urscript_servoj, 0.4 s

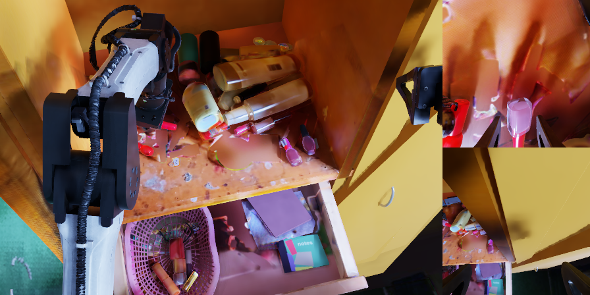R joints -18 52 65 -49 -17 -10, 273 -271 302, 83 2 -56, 1 -100 -3, 94. L joints -15 139 119 -57 -10 -83, 508 119 23, 24 12 -96, 91 -38 18, 39. Camera -59 75 705, 56 -10 -82, -18 -98 0
servoj([-0.3212, 0.9052, 1.1416, -0.8591, -0.2884, -0.1688]) # right
rq_move(0) # right
servoj([-0.2691, 2.4329, 2.0725, -1.0035, -0.1736, -1.4424]) # left
rq_move(150) # left

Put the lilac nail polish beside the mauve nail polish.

servoj([-0.2584, 2.4430, 2.0591, -0.9918, -0.1525, -1.4419]) # left
rq_move(151) # left
